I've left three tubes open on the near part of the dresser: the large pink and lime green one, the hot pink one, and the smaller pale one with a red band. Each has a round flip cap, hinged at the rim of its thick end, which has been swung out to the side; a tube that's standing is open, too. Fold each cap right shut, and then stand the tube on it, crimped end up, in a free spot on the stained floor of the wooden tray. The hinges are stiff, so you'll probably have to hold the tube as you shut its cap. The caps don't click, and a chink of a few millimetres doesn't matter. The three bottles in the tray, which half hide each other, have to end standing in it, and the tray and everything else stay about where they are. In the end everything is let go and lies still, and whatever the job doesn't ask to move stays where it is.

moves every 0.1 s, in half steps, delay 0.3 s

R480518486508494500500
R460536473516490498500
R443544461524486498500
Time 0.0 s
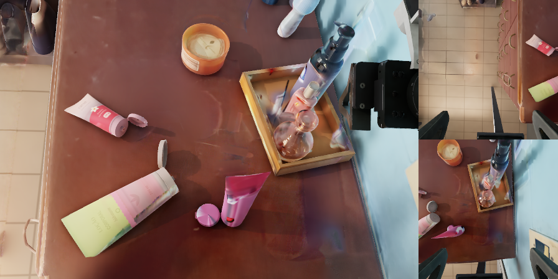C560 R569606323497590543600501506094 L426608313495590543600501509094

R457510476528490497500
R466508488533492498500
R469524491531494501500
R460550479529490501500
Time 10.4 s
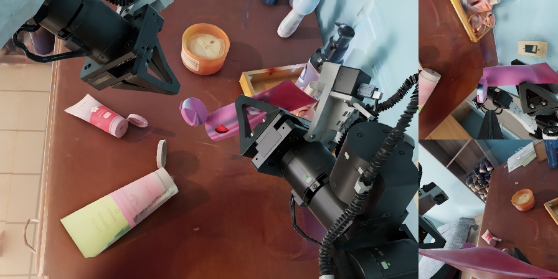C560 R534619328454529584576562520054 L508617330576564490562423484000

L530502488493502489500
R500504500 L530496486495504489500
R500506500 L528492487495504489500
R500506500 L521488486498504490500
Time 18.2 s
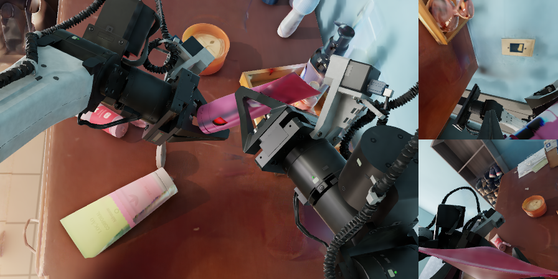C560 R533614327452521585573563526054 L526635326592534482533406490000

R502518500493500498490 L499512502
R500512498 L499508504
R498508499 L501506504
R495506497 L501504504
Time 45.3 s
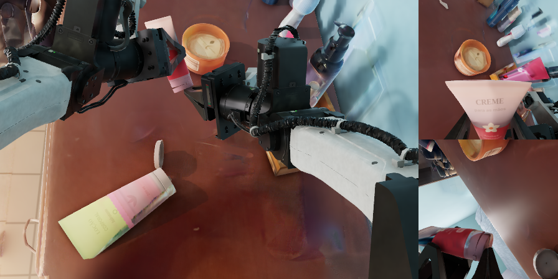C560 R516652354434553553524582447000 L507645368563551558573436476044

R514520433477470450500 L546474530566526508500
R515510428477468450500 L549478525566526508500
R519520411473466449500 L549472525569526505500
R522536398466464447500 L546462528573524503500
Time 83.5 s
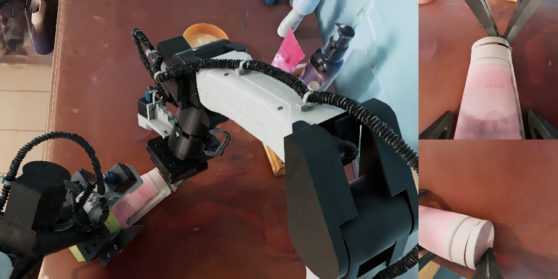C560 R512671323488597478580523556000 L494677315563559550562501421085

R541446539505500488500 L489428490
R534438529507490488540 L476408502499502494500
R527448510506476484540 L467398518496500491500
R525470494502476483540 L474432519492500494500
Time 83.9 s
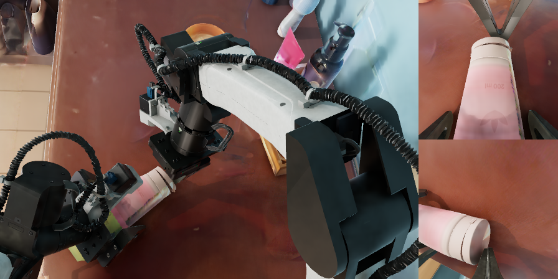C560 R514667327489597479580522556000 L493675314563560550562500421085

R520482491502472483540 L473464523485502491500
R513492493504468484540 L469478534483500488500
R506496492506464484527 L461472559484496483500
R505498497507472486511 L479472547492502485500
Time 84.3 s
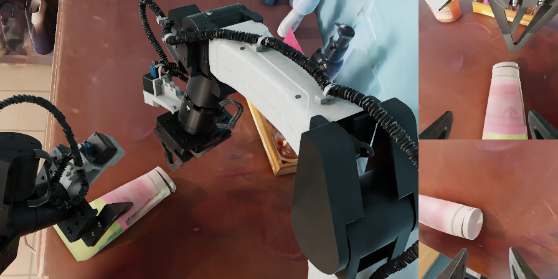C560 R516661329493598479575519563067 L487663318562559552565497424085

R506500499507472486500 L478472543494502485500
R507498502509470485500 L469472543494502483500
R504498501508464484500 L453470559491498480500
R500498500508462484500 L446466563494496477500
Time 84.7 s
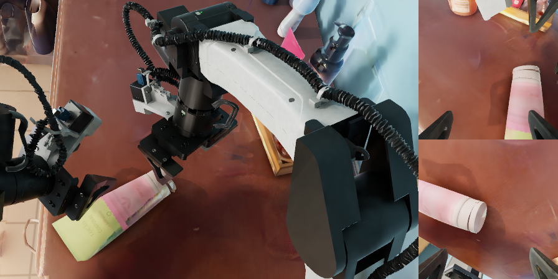C560 R515660327498598480566517573094 L481662326562560551570488429085

R500500498508460484500 L446468555494498477500
R501500498508462482500 L444470549494498477500
R500502498508462482500 L441470545496498476500
R496502499508462484500 L439470544498498474500
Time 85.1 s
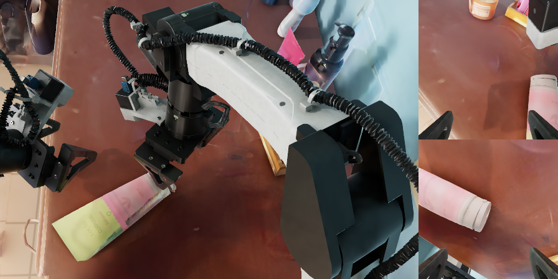C560 R513660326504598482554513583094 L471661336563558552573478436085

R496502499508460484500 L438472540498498474500
R488500495508456484500 L463476526499502480500
R482500492510450481500 L488476511502506485500
R474502488510446481500 L508478500504510491500
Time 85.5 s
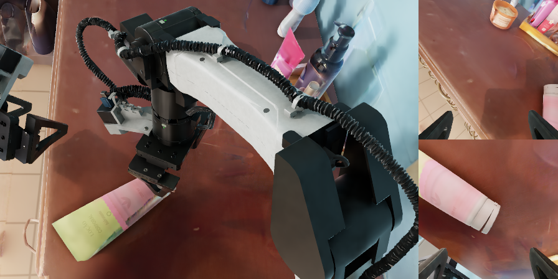C560 R510660324511598485537510593094 L458659345564554554576467443085

R472504486510444481500 L510480500504508493500
R474504486512444481500 L509480502507508494500
R472502488512446481500 L507480504507508494500
R472502488514446480500 L505482505505506497500
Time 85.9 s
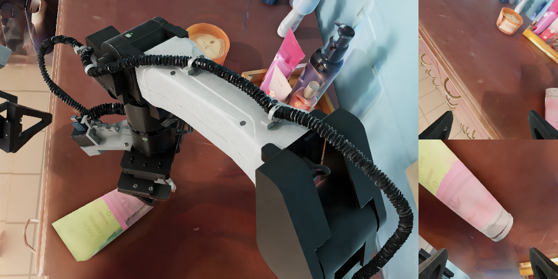C560 R505660321518598490516507599094 L455659346566552554575463445085

R470502489514446480500 L505486503505504497500
R472502486514444480500 L504496499
R468500487514444482500
R470498489514448482500
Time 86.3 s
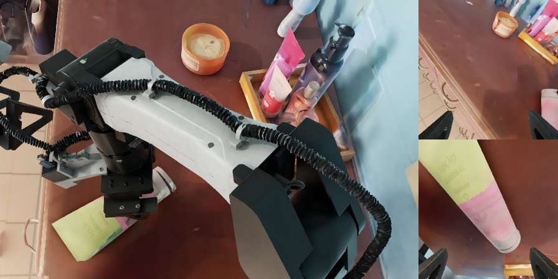C560 R498661316524597499488504599094 L456657346568549554573463442085

R474498494515454484500 L500504498
R479498499515462486500 L498504499
R489498507514474488500 L500504498
R490498511514478490500 L500504498
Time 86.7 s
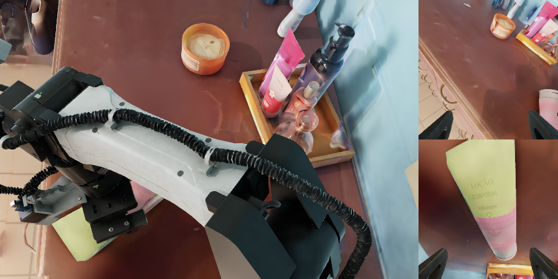C560 R491661310529595509460504591094 L456656346569548554572463441085

R490498511512480491500 L500504498
R487496507512480491500
R484496504513478493500
R486496503515480492500
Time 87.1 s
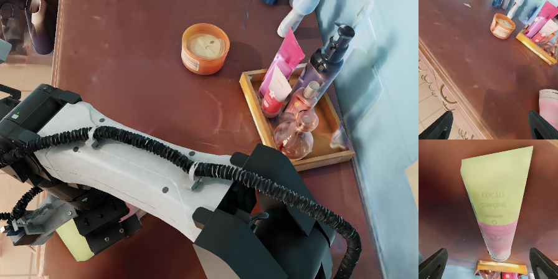C560 R489661308531594514449504586094 L456656346569549553572463441085

R489498505514480490500 L499498502
R494498510513486493500
R497498513511490495500
R500498516511494495500
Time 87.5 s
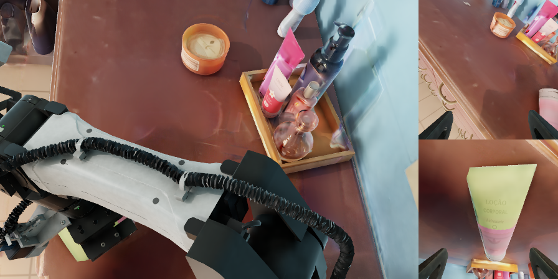C560 R486661307531594517442504582094 L456657346569549553572463441085

R500498516511496495500
R500498516511496495500
R500498516512496497500
R499498513510498498500
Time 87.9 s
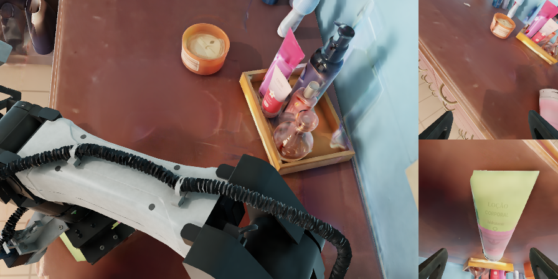C560 R486661306531593518439505579094 L456656346569548554572463441085

R496498509508498498500
R495500505
R495500503
hold
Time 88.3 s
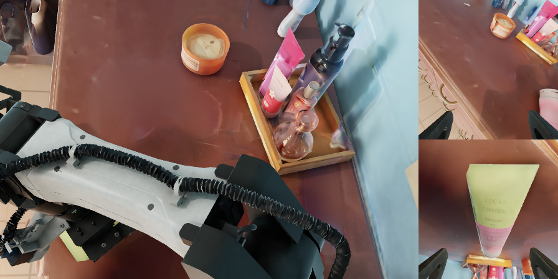C560 R486661307533592522438503579094 L456656346569548554572463441085

hold
hold
hold
hold
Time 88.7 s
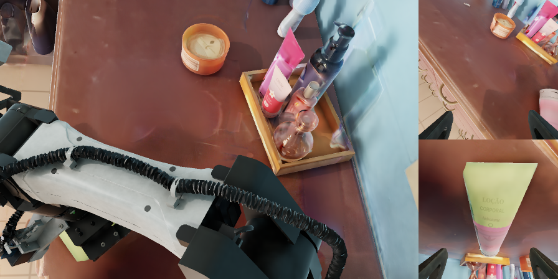C560 R486661308533591524438502578094 L456656346569548554572463441085

hold
R500522502
R499544504499504502500
R501558504
R509564502
R511558501496504499500
R509540502
R508532500
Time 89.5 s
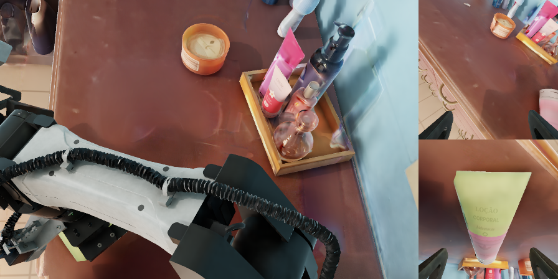C560 R484666309532591525438501578094 L456656346569548554572463441085

R512530499496504501500
R516534496496506499500
R517536496493506498500
R516534498494506500500
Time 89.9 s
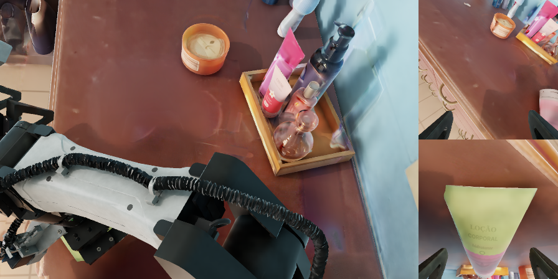C560 R483670309531592525438499578094 L456656346569548554572463441085

R518534498494506500500
R520530497494506500500
R518524498494506500500
R517520496493506498500
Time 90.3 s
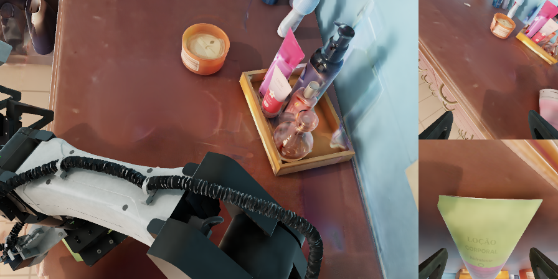C560 R484673309531592525438499578094 L456656346569548554572463441085

R517516496493504498500
R519516495493504498500
R517514496493504498500
R519514493493504498500
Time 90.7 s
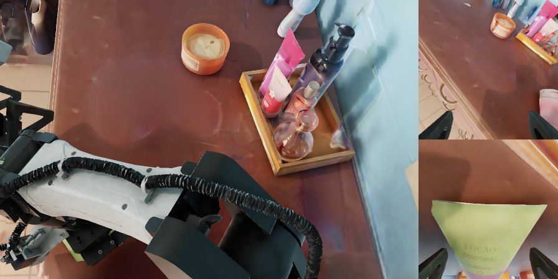C560 R484675310530592525438499578094 L456656346569548554572463441085

R515510494495504497500
R509506496
R503502497
hold
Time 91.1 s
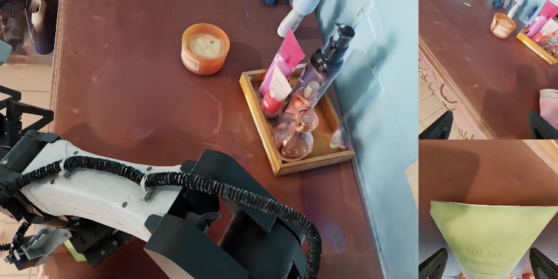C560 R486676309532592523439501579094 L456656346569549554572463441085

hold
hold
hold
hold
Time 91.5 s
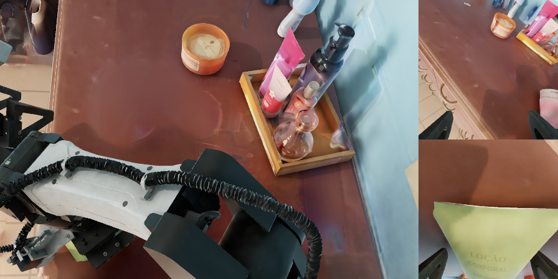C560 R486677309532592523439501579094 L456656346569549554572463441085

R500500500500502500490
R500500500500500500490
R502500500500500500481
R500500500500500500481
R500500500500500500481
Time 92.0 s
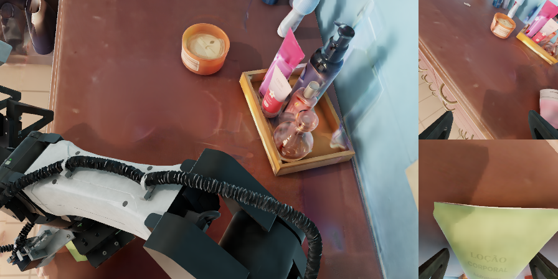C560 R486677309532592523440501580084 L456656346569549554572463441085

R500498500500500500481
R500498500500500500481
R500498500500500500481
R500498500500500500481
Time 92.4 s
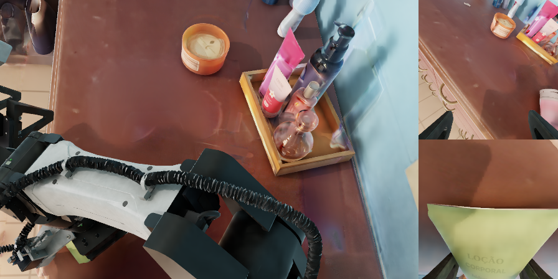C560 R486677309532592522440501580062 L456656346569549554572463441085

R500498500500500500490
R500498500500500500490
R493460498503504505490
R486420495507510511490
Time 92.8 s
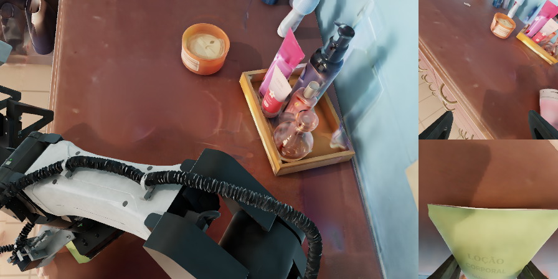C560 R486677309532592522440501580058 L456656346569549554572463441085

R499388504509520520490
R512362516513530528490
R536362530515536535490
R554374542517542537490
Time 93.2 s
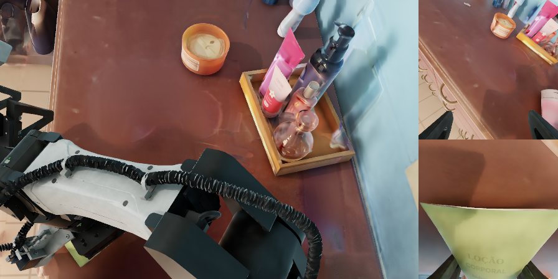C560 R485674308531593521443501582058 L456656346569549554572463441085

R566398543515544535490
R571422536514542534490
R542446520511528526490
R534444522515528529490
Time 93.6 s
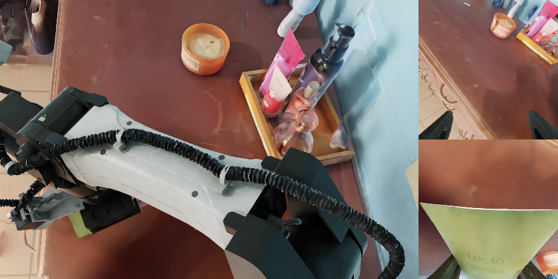C560 R493658315520596521463488592058 L456656346569549554572463441085

R534438529519530534490
R549432531522536540490
R559424537527540543490
R558424535529540542490
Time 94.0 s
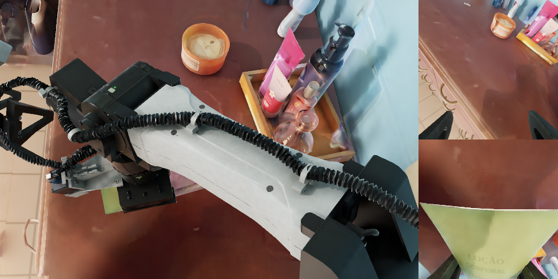C560 R502654317517597519478485596058 L456656346569549554572463441085

R553430530531540542490
R552434526531538542490
R550436527533540541490
R549436525535538543490
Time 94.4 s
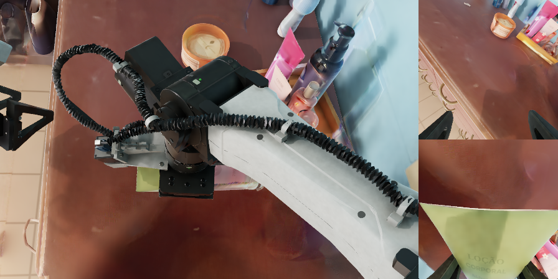C560 R516647320508597522503477597058 L456656346569549554572463441085

R549436525537538542490
R547438523539538542490
R544438526543538539490
R539440532545538538490
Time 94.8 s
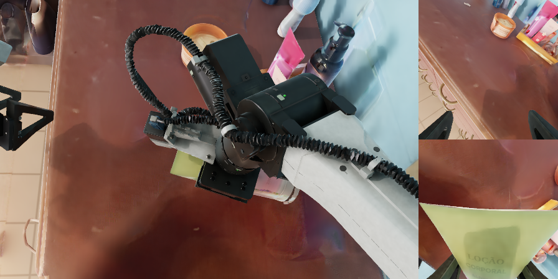C560 R530642320499595530532471590058 L456656346569549554572463441085

R535440535546536538490
R535438541549536539490
R533436543551536539490
R532432548555536538490
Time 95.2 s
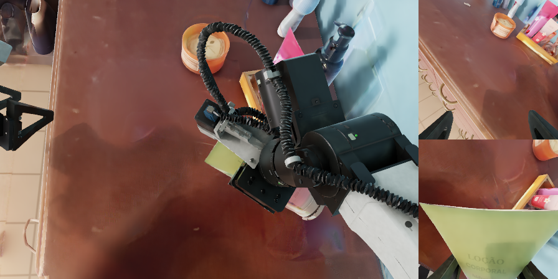C560 R541640319495591541555468578058 L456656346569549554572463441085

R531430550556536536490
R532426554558534535490
R532420556560534535490
R535416557563534532490
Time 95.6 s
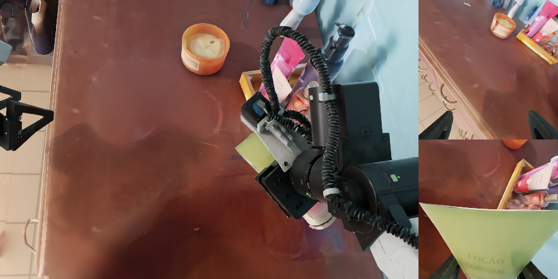C560 R550639320494585552574469560058 L456656346569549554572463441085

R535410557565534531490
R537406559569532530490
R539400558571532530490
R543394555573532527490
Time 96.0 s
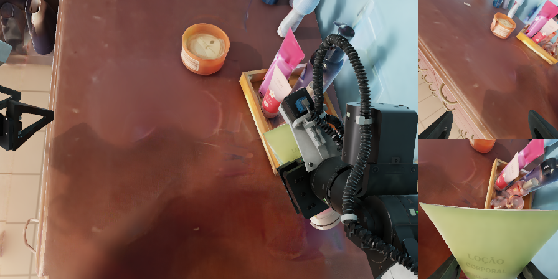C560 R558639322496577564588472538058 L456656346569549554572463441085

R544386553575530527490
R547380548578530524490
R550376543580528523490
R552374543581526521490
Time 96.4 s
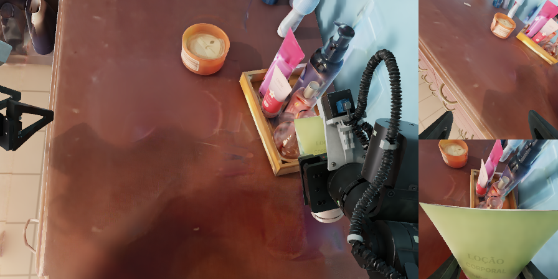C560 R566638325502565576597480515058 L456656346569549554572463441085

R554370544583526519490
R551380566580520513490
R545388584574516508490
R529390575566508500490
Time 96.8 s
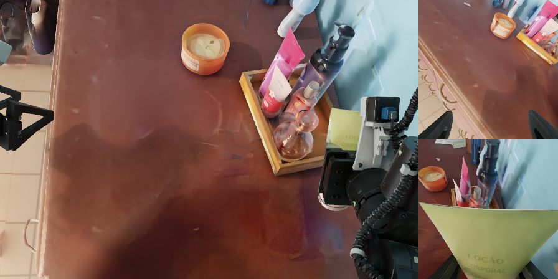C560 R575636327511552585599491493058 L456656346569549554572463441085

R518402574557502496490
R512402565553500491490
R513402569551500489490
R507402554547500488490
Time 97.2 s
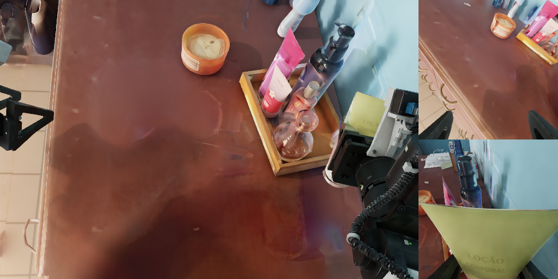C560 R580638335514544589599499484058 L456656346569549554572463441085

R506400548549500488490
R505396546549500488490
R505404546545500489490
R504408542543500489490
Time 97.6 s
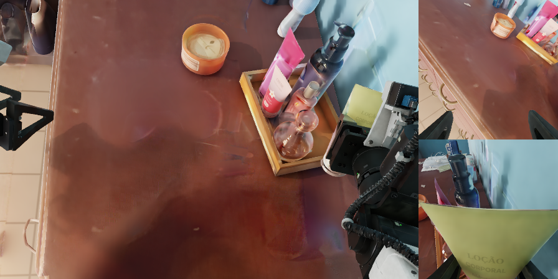C560 R582640340514542590599500484058 L456656346569549554572463441085

R501406539542500487490
R501402539542500487490
R501404539542500487490
R501406539542500487490
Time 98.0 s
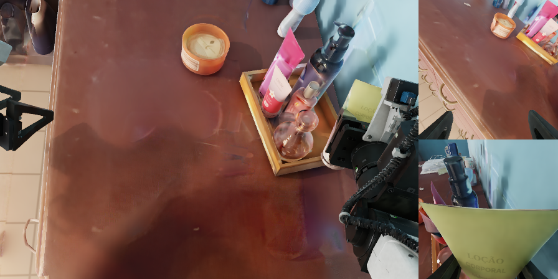C560 R583642343515540590599501484058 L456656346569549554572463441085

R501404537540500488490
R499398531540500488490
R498398527541500490490
R498398527541500490490
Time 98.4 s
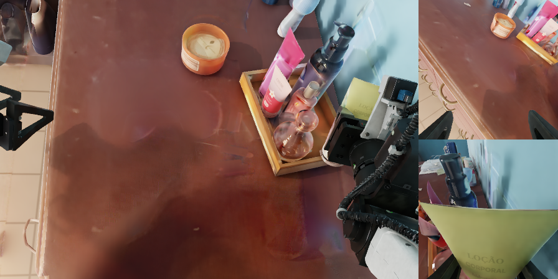C560 R583644346515539591599501484058 L456656346569549554572463441085

R498398527541498490490
R498400525538498488490
R499406523536500489490
R501412520533500490490
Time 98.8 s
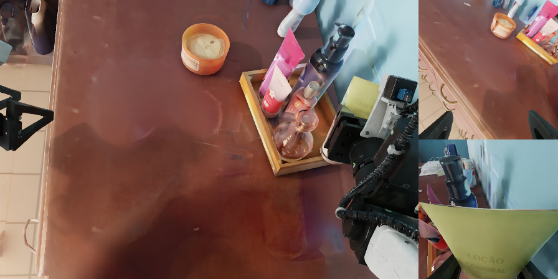C560 R583643346515538591599501484058 L456656346569549554572463441085

R504420517529500493490
R505432513525500494490
R504448507519500495490
R502466501514500497490
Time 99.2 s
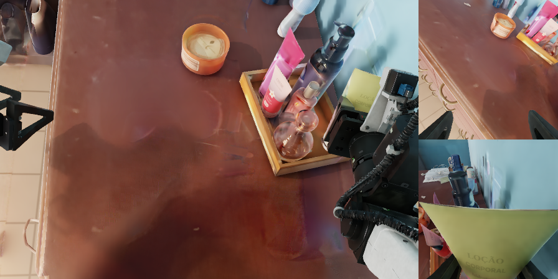C560 R582639348515532594599500484058 L456656346569549554572463441085

R502480500508500498490
R502492500
hold
R502504500
